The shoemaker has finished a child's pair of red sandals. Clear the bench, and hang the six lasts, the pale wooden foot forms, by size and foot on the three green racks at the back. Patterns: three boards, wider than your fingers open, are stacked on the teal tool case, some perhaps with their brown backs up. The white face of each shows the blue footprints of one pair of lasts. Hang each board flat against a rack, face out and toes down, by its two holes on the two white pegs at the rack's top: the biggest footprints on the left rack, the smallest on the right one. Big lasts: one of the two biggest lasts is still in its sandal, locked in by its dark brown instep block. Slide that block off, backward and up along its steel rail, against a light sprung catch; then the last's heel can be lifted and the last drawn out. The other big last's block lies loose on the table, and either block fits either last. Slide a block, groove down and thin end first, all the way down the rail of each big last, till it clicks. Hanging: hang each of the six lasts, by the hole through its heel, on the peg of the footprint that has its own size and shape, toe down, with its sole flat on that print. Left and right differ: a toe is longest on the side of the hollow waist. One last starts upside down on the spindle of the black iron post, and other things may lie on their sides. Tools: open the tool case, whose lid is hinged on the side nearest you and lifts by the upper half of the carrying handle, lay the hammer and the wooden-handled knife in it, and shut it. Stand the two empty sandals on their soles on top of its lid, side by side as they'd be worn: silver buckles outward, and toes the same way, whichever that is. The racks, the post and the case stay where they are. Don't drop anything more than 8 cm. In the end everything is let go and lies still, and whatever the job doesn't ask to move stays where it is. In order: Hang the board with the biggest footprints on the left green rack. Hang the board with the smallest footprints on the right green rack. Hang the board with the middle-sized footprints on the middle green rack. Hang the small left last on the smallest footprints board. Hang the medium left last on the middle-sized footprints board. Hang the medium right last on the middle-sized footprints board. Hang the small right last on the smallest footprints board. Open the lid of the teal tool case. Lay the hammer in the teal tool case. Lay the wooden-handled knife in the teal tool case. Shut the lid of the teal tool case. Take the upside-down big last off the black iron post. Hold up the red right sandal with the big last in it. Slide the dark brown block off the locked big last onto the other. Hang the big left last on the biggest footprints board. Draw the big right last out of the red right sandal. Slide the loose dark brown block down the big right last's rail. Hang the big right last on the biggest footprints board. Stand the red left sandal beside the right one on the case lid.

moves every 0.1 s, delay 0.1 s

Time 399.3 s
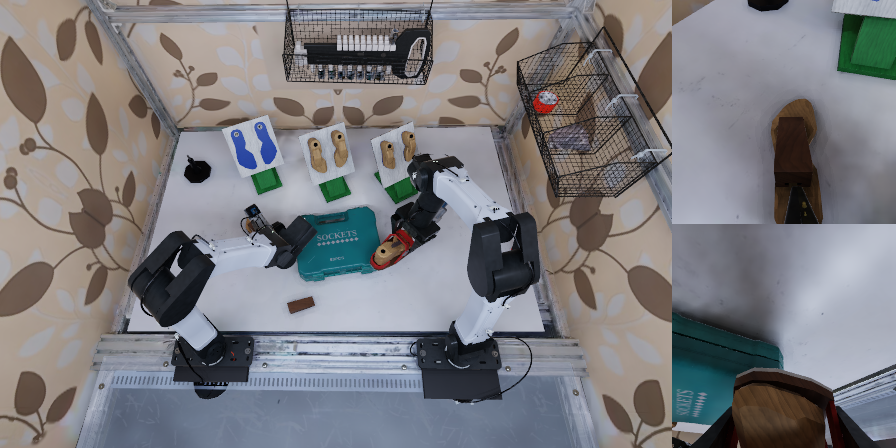C563 R537713344472593476562499421061 L439722358451560563580502560000

hold
hold
hold
hold
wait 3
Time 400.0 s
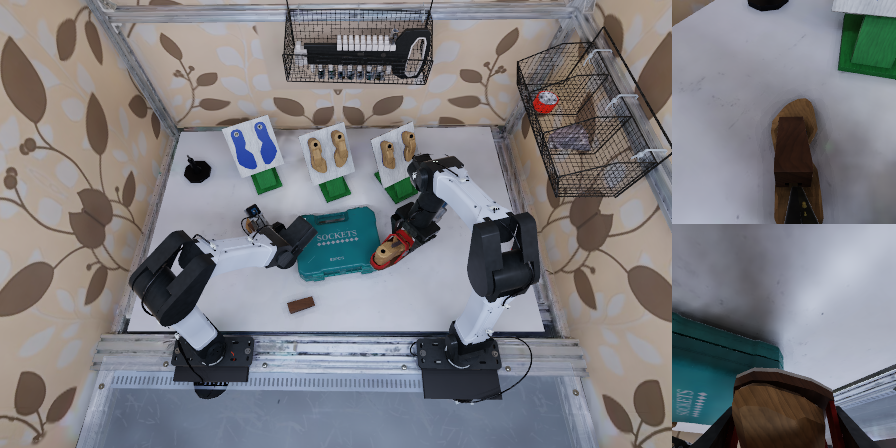C563 R537713344472593476562499421061 L439722358451560563580503560000

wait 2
L501493498
L503485495499500499500
L502486494495500496540
L498489493492499493540
L499494490486499489540
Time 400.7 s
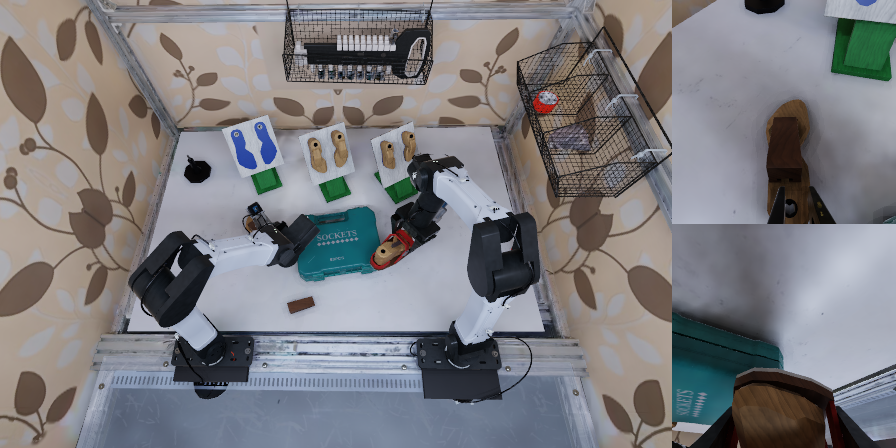C563 R537713344472593476562499421061 L441719358452562563580502559039

L503499487482500487523
L506500485480501484515
L508500482479501483500
L506502483481501485500
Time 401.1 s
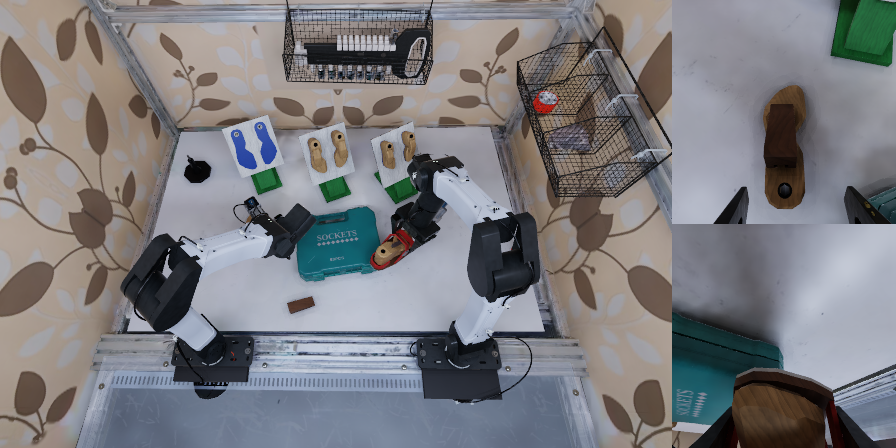C563 R537713344472593476562499421061 L443718357461576552580500561062

L505503485483502487500
L501507488487502491500
L499507492491502494500
L498506496495502496500
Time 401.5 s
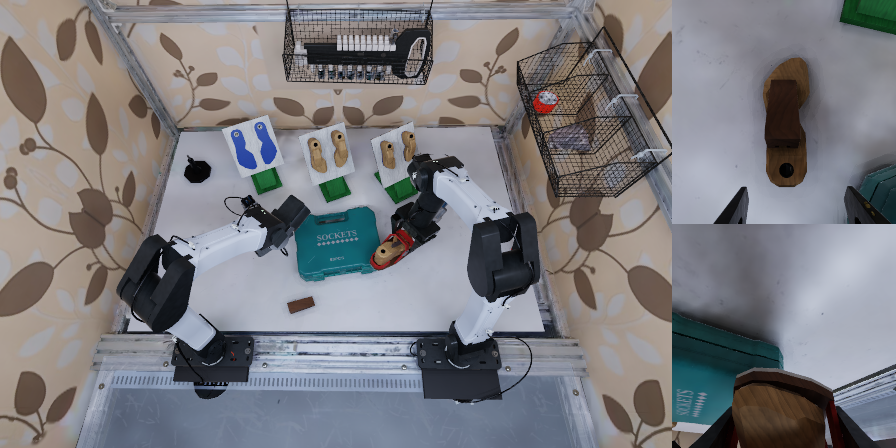C563 R537713344472593476562499421061 L444720355467584543579500561062

L498507497496502497500
L497509498497501498500
L496510498497501498500
L496510496496501499500
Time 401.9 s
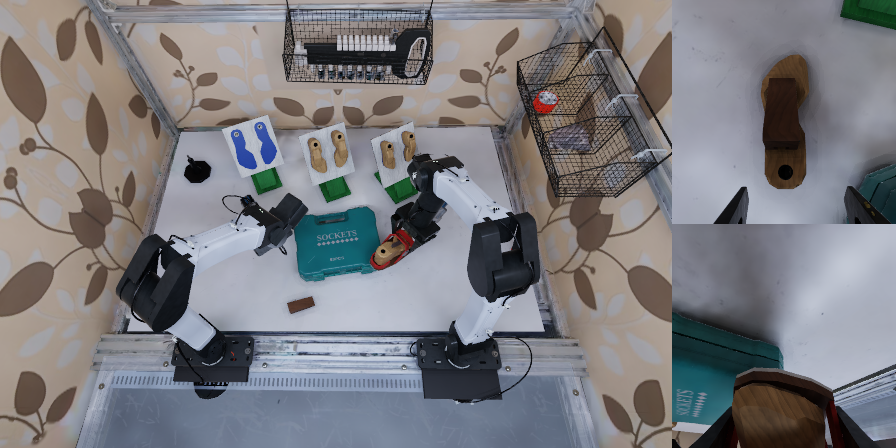C563 R537713344472593476562499421061 L444720356469585543580498561062

L496509494496501499500
L497509494496501500500
L497508494496501500500
L497508493496501500500
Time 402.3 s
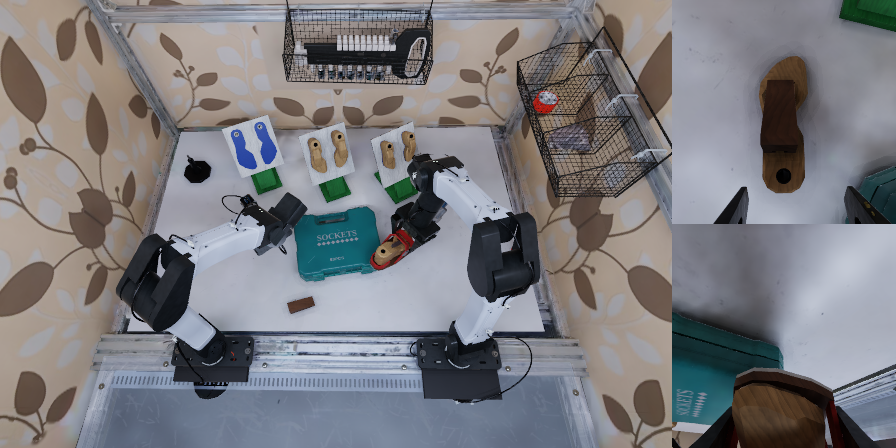C563 R537713344472593476562499421061 L444721356469585543580499560062

L497507494496501500500
L497505496497501500500
L499502498
hold
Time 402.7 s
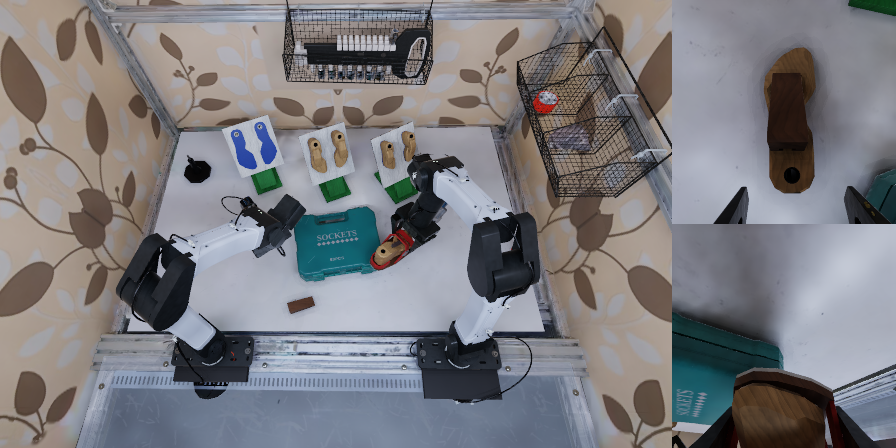C563 R537713344472593476562499421061 L443723355470586540580501560062

hold
hold
L497507503
L494514507
L492519509
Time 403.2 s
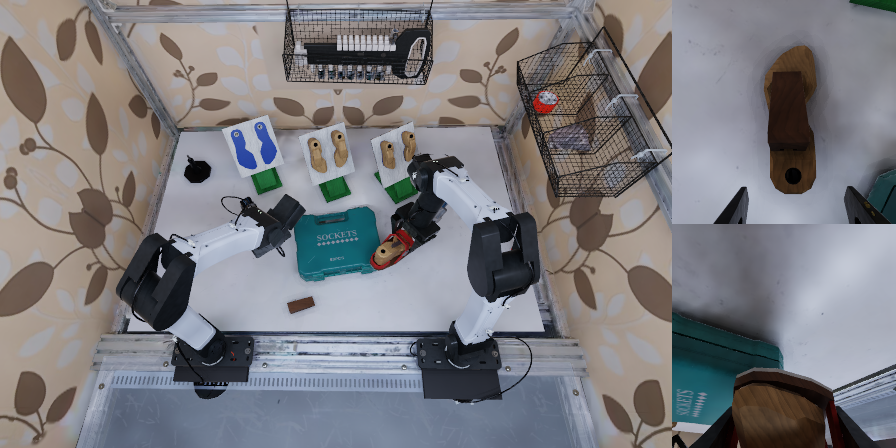C563 R537713344472593476562499421061 L442724355469587539580501560062

L494518511501500499500
L498514512503500498500
L501507511503500498500
L501506510503500498500
